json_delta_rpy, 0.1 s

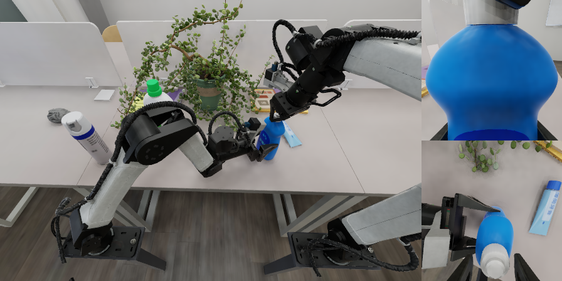R 316 -185 191, 29 17 -94, 52 -85 0, 43. L 317 -180 87, 37 -93 3, -93 -37 1, 72. Camera -86 2 548, 64 3 -77, 3 -100 -1

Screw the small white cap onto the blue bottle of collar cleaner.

{"right": {"grip": 0.39}, "left": {"grip": 0.34}}
